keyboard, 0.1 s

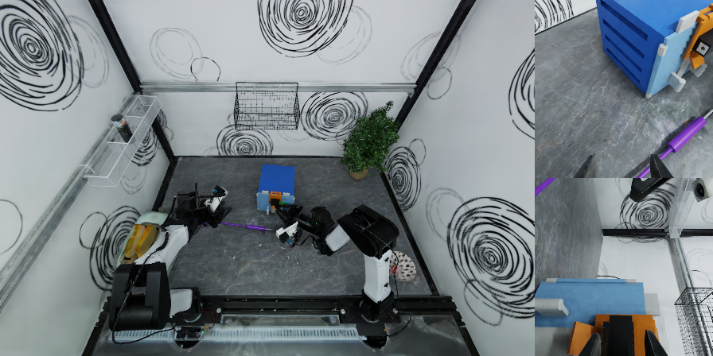R 50 772 468, -86 1 51, -1 -100 1, 34. L -162 749 469, 54 57 61, 75 0 -66, 38. Camera 888, 0 77 64, 100 -1 0

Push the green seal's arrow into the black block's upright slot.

R> a1 s1
